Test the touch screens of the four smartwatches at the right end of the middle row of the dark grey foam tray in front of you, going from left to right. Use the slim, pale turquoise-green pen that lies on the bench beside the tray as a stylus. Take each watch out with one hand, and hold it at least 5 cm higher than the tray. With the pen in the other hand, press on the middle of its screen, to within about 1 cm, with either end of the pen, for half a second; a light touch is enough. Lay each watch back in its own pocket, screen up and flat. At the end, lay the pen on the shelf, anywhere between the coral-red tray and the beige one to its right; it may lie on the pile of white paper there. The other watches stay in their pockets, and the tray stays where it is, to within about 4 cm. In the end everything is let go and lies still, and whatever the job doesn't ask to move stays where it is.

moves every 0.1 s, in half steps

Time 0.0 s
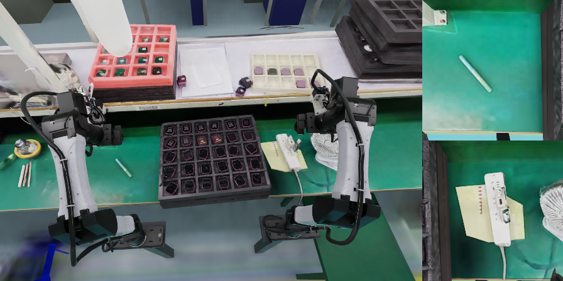C558 R584657361497589545600502504092 L410659353497591542600500507092

R462508501500500500460 L502532496506488502491
R426518502498502500460 L502564494512474505491
R386524501498506500475 L505598484521456508482
R374520498502514500492 L502614476527442512486
R370518498504520500500 L498626470527430512480
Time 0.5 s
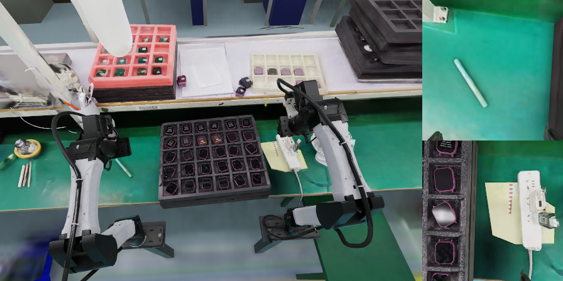C558 R565663362494591541599501511046 L413676353489585551598501519071

R373520502504524500500 L490632471527422512486
R373526508502526500500 L482630473529420512481
R371534512500528498500 L476624472533418513487
R368528516502526500500 L474594476531426512487
R364516520508526503500 L471568480529436512493
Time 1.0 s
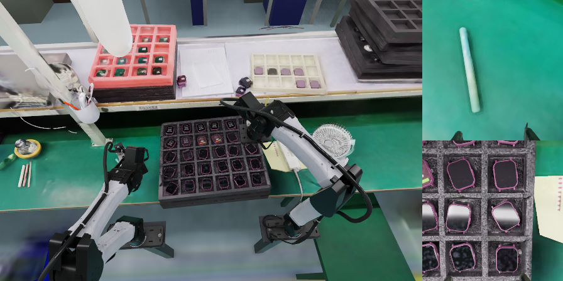C558 R531672360499593536600498508045 L414708348461575553582502558040

R362508522510524505500 L473528492523454510500
R358510519510522505500 L476502494517470507500
R360514517508520505500 L484486501514482505500
R360516515506518504500 L492486503510490505500
R381512515506516504500 L494488504508494505500
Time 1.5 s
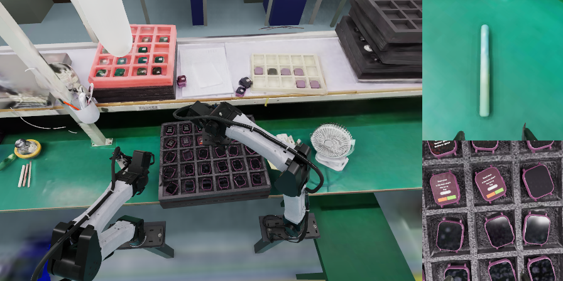C558 R501679362502593536600497501045 L412711347451571551572500569039

R399508512508514505500 L496490504508496505500
R441496510508512505500 L496492504506496504500
R471488510510508505500 L498496502
R493484510508506505500
R497484508508504503500
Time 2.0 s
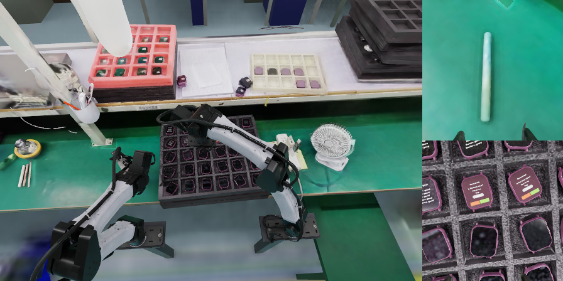C558 R491681363503593537600498497045 L411710347448568552570500571039

R498484506506504502500
R498484506506504502500
R498490506
hold
hold
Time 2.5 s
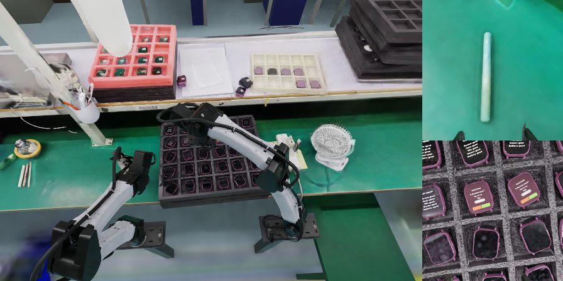C558 R491679364502592539600500495045 L411710347448568552570500571039

hold
hold
hold
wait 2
R498524496488502501500 L483520511
R494548496474504502500 L466542523
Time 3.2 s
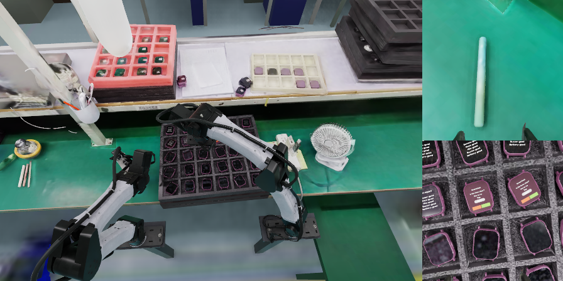C558 R490681363503593537600498495045 L410710350448566554570496572039

R492574493460508505500 L448570522492502501495
R489588491451510506500 L444586520486508501495
R492582493451512508500 L461580511484510501500
R491570491453512512500 L480572504482512501500
R491540491467508512500 L494556500486512499500
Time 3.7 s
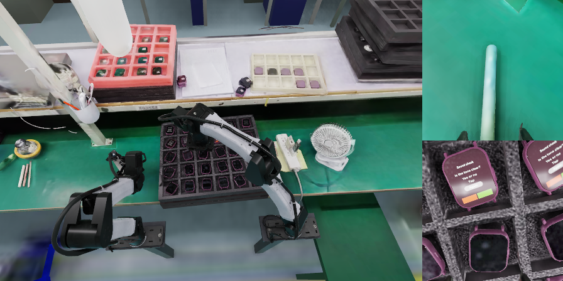C558 R489697362505599512599496490045 L401724355447566553569497572034

R493516491479506510500 L496546498490508499500
R492500493489502509500 L498530494492506499466
R496496498493502508500 L498520494492504499466
R500498500496502506500 L498510496494504498489
R500498500496502506500 L498510496494504498489
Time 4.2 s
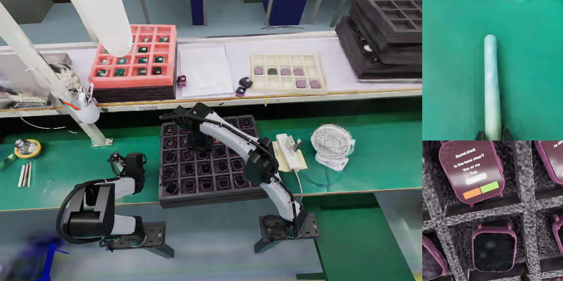C558 R488698361502600506599499489045 L401727355448567553570498571011

R502498500 L498508496494504498489
R504498500 L498508496494504498490
R504498500 L500508496
L500472496
R502498498 L502434496
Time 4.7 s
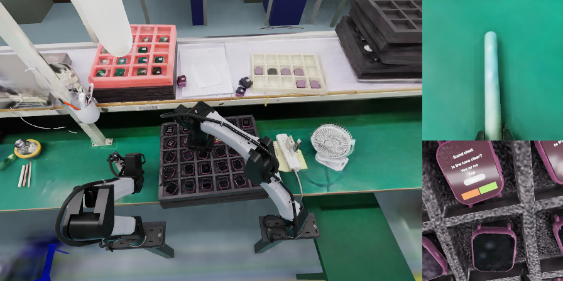C558 R488698361501600504599500488045 L401727352449571549571503570011

L504376506
R504498498 L502326528518500501490
R502496500 L522302532524500500490
R500494500 L541304517522500496490
R500492502 L578334498518502479490
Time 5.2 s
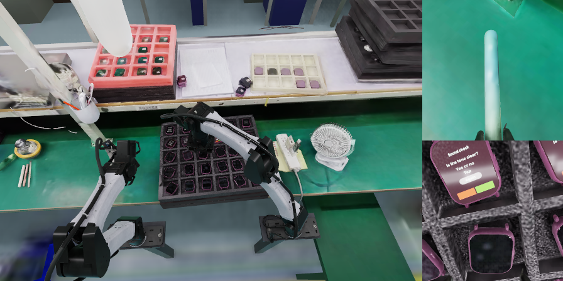C558 R488699361502600503599499488045 L404704350452575545574506568011

R500492502 L603352486517500467490
R500492502 L626376478517498457490
R500492502 L640392473518498449490
R500492502 L645404469516494447490
R500492502 L647412465510494445490
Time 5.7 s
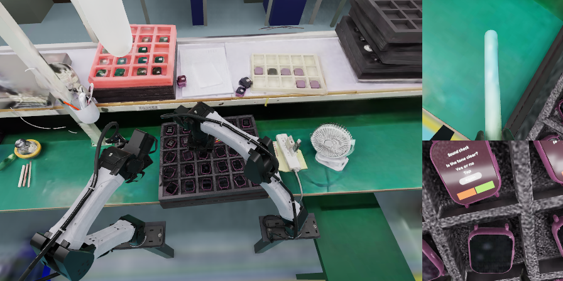C558 R488699361502600503599499488045 L429682341473585545579493561011

R500494502 L625426471510490451490
R500494502 L602436476507488454490
R500496500 L561456487508486469490
L533468494508488481490
L512478499507490488490
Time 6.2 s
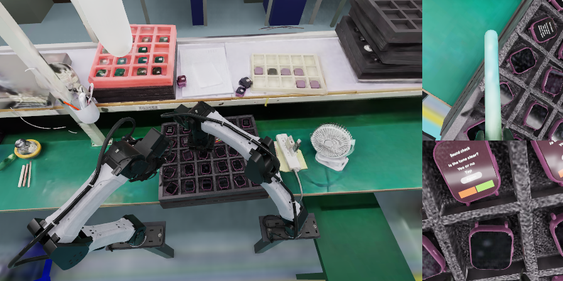C558 R488698361501600504599500488045 L447674336491589544574477562011

L508478503509494493490
L508476503508496495490
L506476502508498495490
L502482504508498497490
L500490504506498498490
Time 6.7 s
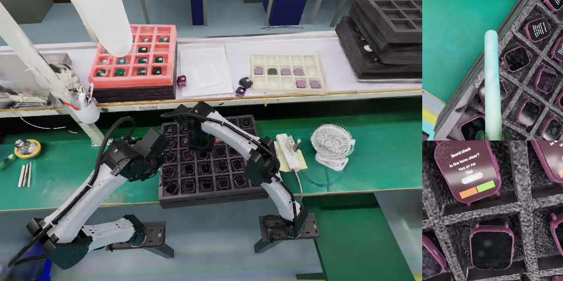C558 R488698361501600504599500488045 L448672336493589545573473563011

L498492502
L498492502
L498492502
L498494502
hold
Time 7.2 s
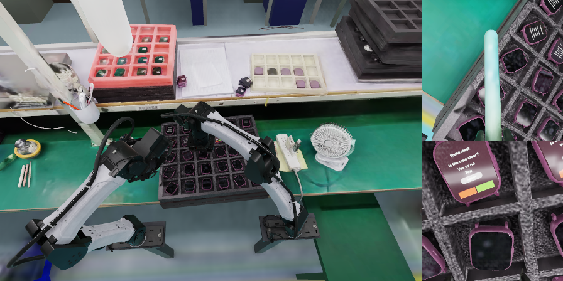C558 R488698361501600504599500488045 L448671336493588547572472563011

hold
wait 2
R502510498
R504522496
R506528494
R506528496
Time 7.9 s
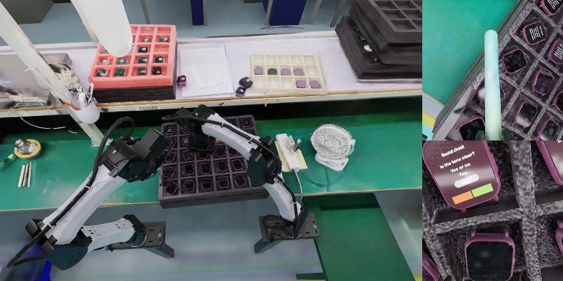C558 R489701361500600504599500488045 L448671336493588547572472563011

R504524498
R502520498
R502516498
R500512500502498500500
R498506502
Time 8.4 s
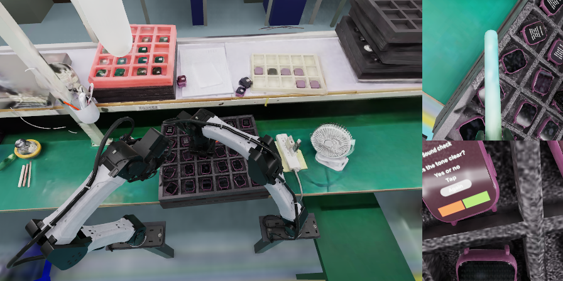C558 R489706361501600504599500489045 L448671336493588547572472563011

R496500502502496500500
R496500502
R496500502
R496500502
R496500502
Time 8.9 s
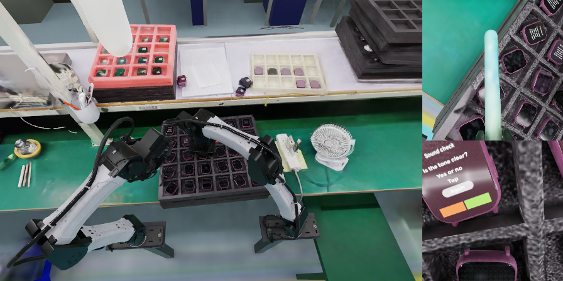C558 R489706361501600505599500490045 L448671336493588547572472563011

R496500502
R496500502
R496500502
R496500502
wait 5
R500504500498500500484
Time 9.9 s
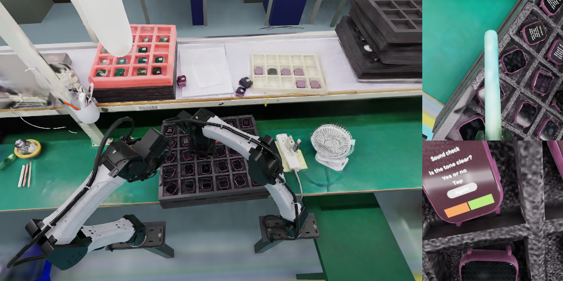C558 R489706361500600506600500490042 L448671336493588547572472563011

R500504500498500500484
R500506498498500498491
R500506498498500498491
R500506498498500498491
R502508498 L523498492499506484490
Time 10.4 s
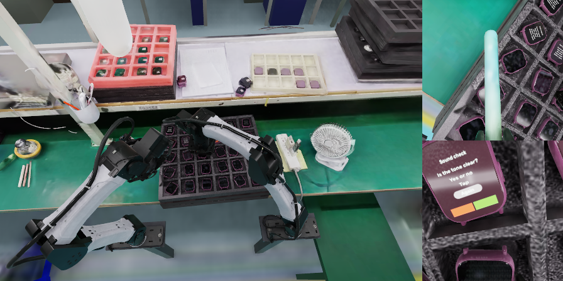C558 R488705362499600506599501490038 L448671336493588547572472563011

R502508498 L543494483499510466490
R500500500 L569492469494516447490
R496490502 L586496456489522435490
R496472502 L596504449485524431490
R498458502 L601510443481528428490
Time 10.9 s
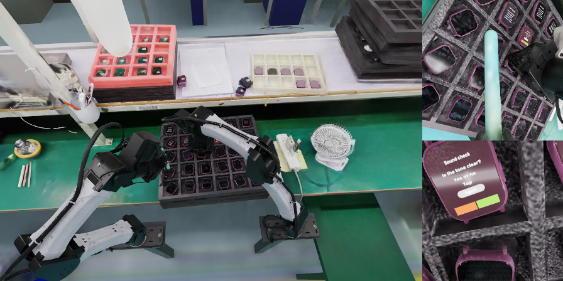C558 R488704362501600505600500490038 L460665334527581552563444554011

R500428502507502511490 L601510443479528428490
R500404502515502519490 L599510443477530428490
R504404498517502519490 L591510459477528436490
R506394494518502521490 L582514474476528444490
R506410496515502519490 L564518507477520464490
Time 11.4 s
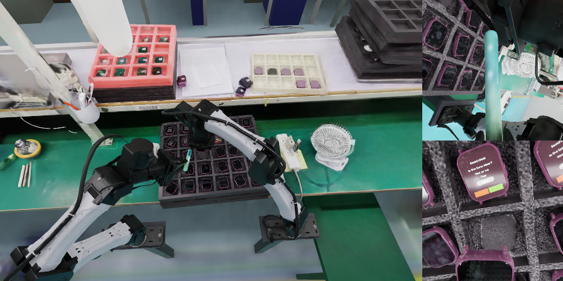C558 R487692363494599510599507490038 L480661330570555544535418546011

R506438496509502513490 L547526536477514484490
R506462496505502508490 L536528549480510494490
R506470494504502506490 L526520550486508497490
R506470494504502506490 L518500529494510496490
R506470494504502506490 L511482509502510494490
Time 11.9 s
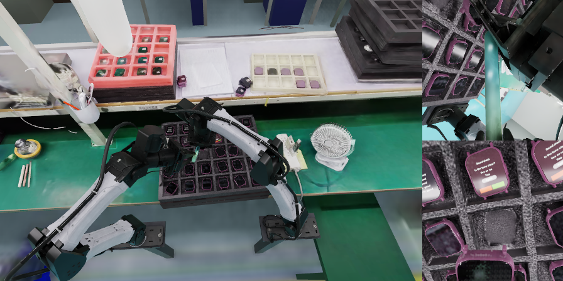C558 R488689362492599512599509490038 L485667340572559537534423554011

R504474494504502504490 L508482499502510494490
R504482494 L506488498502506496490
R502494496 L506488498502506496490
L506490498502506496490
R502504498 L504492498
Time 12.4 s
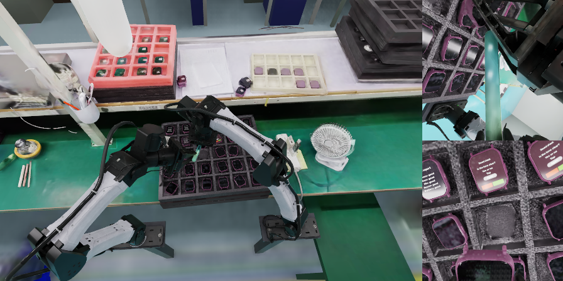C558 R488685362490598514599512490038 L485666340574557536534422552011

L502496500
hold
hold
hold
hold
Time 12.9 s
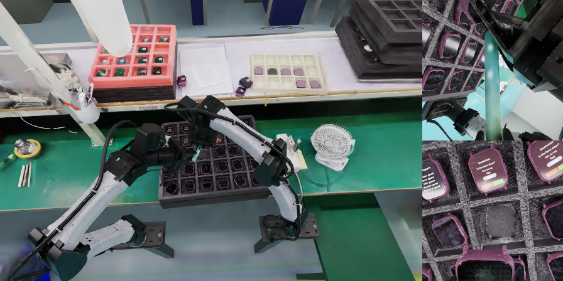C558 R488685362490599514599512489038 L486665339575556535535422551011

hold
hold
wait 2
L499508518498498502490
L497516536
L499524538
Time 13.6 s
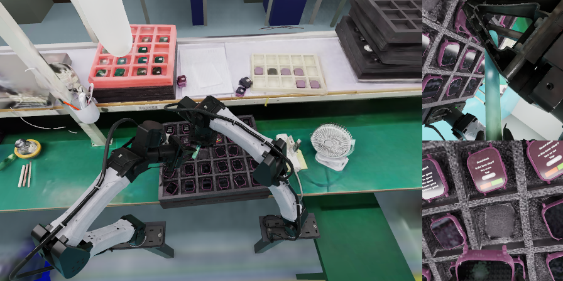C558 R488685362490599514599511489038 L485666343574557536534422553011

L502526528
L501528512
L498536502
L498536496496502504490
L496534494494502504490
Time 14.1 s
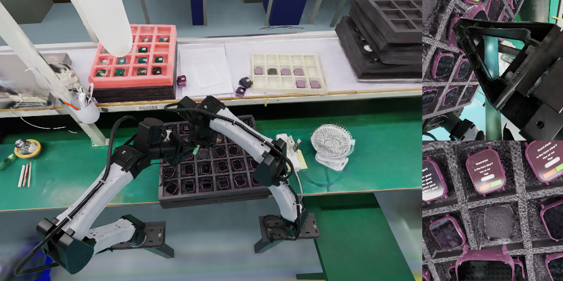C558 R489685362491599514599511489038 L486668347575555537533420550011

L496532494494500504490
L496532494494500504490
L497532492492500505490
L497532492492500505490
L496524494494500504490
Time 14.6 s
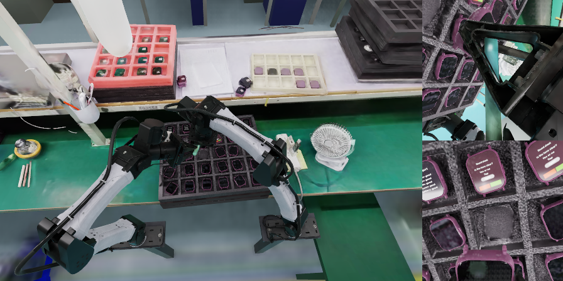C558 R489685362491599514599511489038 L486670347575556536534421551011

L498518494
L498510496
L498506498
L498506498
L498506498
L500506498
L498504498
L498504498
L500504498
L500504498
L500504500
L498504500
L498504500
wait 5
R500520502496488494490 L498484474
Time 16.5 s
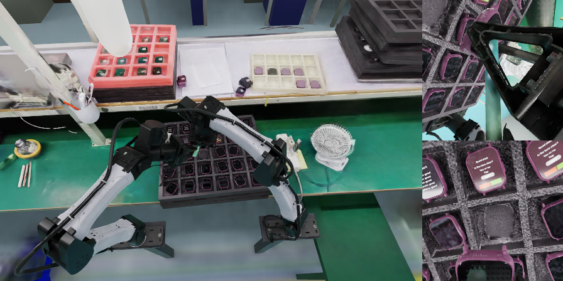C558 R488686361490599513599511490038 L485671346575556535535422552011

R500542502493478487490 L498464448
R502564504490468479490 L491458411
R503586508488462473490 L486454395504498494490
R501586510490470477490 L485454411509496491490
R501574510495480486490 L485460433509494491490
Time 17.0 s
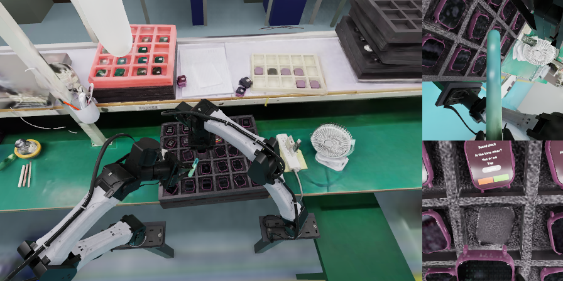C558 R488694361497600506600503506038 L482668326574559531538425554011

R503552508497488490490 L492470469508494495490
R508538505497494490490 L498476494506494494490
R506524506499496492490 L502476506506494494490
R506524506498498494490 L502476504508498495490
R506524506498498494490 L504474502508500495490
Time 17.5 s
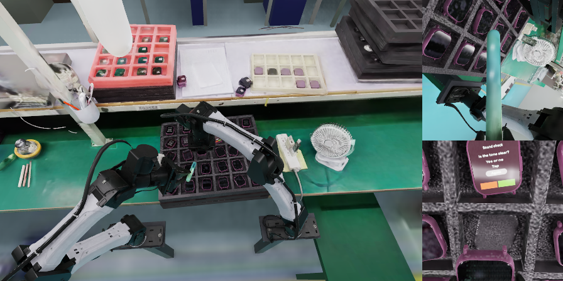C558 R488697361497600505600502510038 L481668323573560533536425555011

R508524507498498494490 L504472502509500493490
R506524506498500494490 L504472502509500493490
R504520506 L504476502506500494490
R502518504 L504482502504500496490
R502514502 L504482502
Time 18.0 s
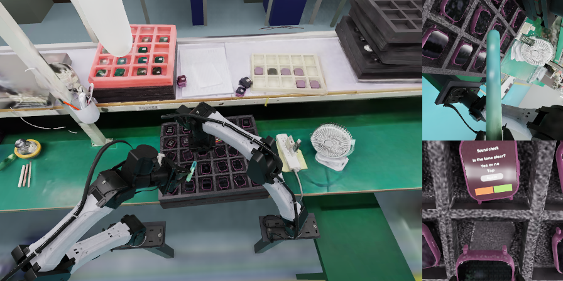C558 R489699361500600505599500510038 L481667323574559534536424554011

R502508500 L502482502
L502484502
L500490500
L500494500
hold
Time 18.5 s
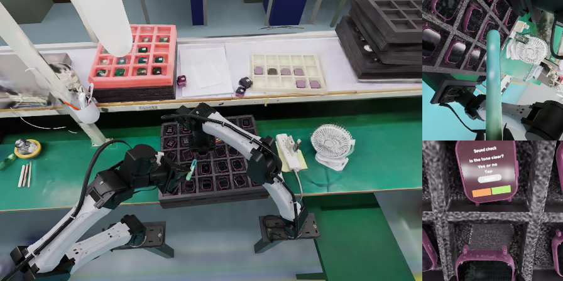C558 R489699361500600505599499510038 L481665323575557535534422552011

hold
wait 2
R500510502
R504520504
R504524502
R504518498
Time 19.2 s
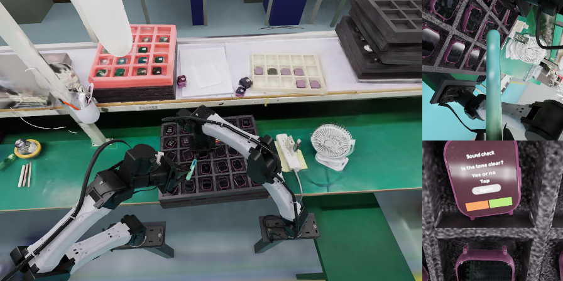C558 R489705362501600504600499509038 L481665323575556535534422552011

R502508498
R502504498
R502506496
R502508496
R500508498500498500505
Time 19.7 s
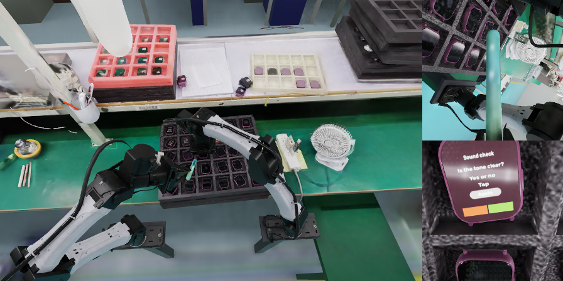C558 R489706362500600505600500509038 L481665323575556535534422552011

R500506498
R500506498500498498514 L524498504498502502490
R500506500500498498507 L548494508494504506490
R498498500 L567494513491504507490
R496488502 L575494520491502509490
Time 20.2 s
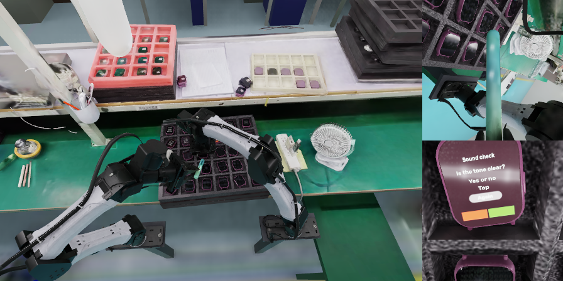C558 R489707362501600505600499510046 L490664324574560530539425554011

R496464502 L569492519491500507490
R494438504 L563490519493500508490
R527440512500482504500 L537494511
R562454523498464506500 L516498505
R591468523494454504500
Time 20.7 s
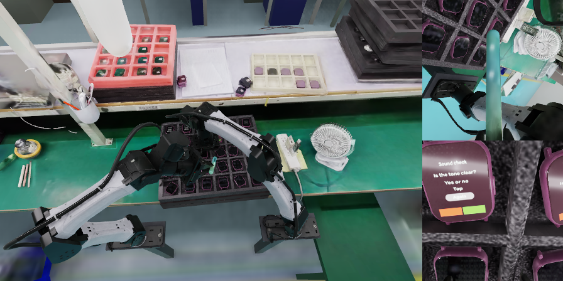C558 R493703364504600501599496515046 L499663326572564526543429556011

R593460517496448506500
R558460506500460506500
R518462497503470510500
R497464492503482510500
R493464489505490510500
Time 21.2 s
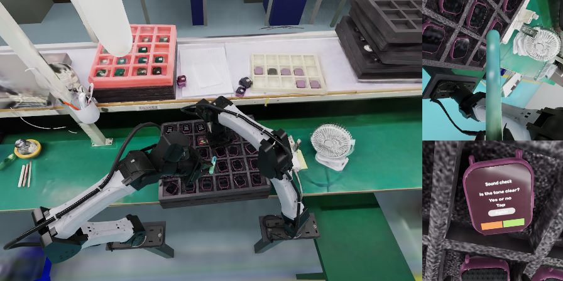C558 R507703367505600497594496535046 L499663327572564527543429556011

R491462491505494510500
R491462491505496510500
R492466493503498508500
R492476493502500506500
R492488495
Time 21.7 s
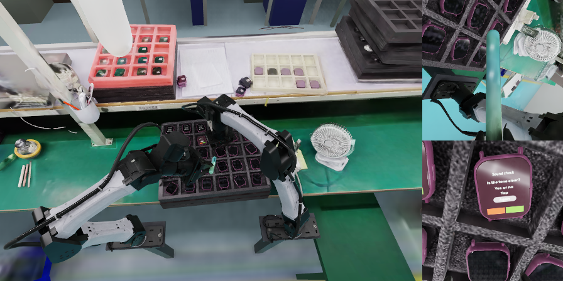C558 R506699367502600499593499536046 L499663327571565527543429556011

R492492499
R494494500
R498496500
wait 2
R504512498
R508524497500500498500
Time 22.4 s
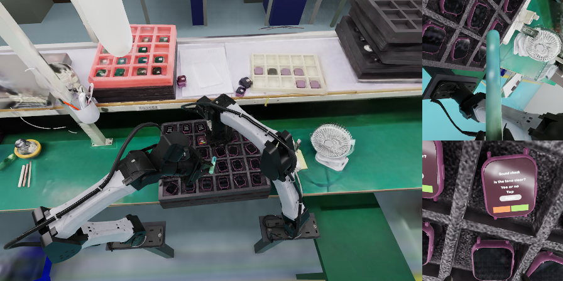C558 R505698367500600500593500537046 L499663327571565527543429556011

R511534493
R510538495
R508538495
R508534497
R508530495
